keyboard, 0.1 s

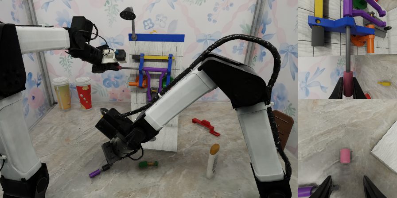R -120 438 530, -39 71 59, 82 -3 57, 51. L -134 180 746, 58 51 64, -8 82 -57, 14. Camera 484, 0 40 92, 100 -1 0

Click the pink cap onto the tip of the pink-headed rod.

R> x1 L> x14
